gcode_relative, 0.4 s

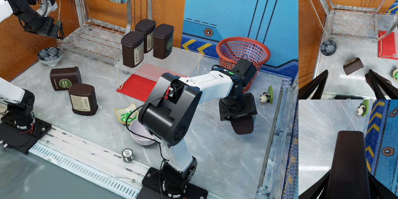R 282 -424 125, 43 -32 -84, 24 -86 45, 69. L 259 334 252, 58 5 -81, 8 -100 0, 94. Camera -437 -434 807, 66 32 -68, 44 -90 0

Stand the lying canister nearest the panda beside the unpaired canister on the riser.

T1 G91 G1 X-2.2 Y15.7 Z3.9 A-6.5 B8.6 C10.1 S28.4
T2 G91 G1 X0.0 Y0.0 Z0.0 A0.0 B0.0 C0.0 S95.0
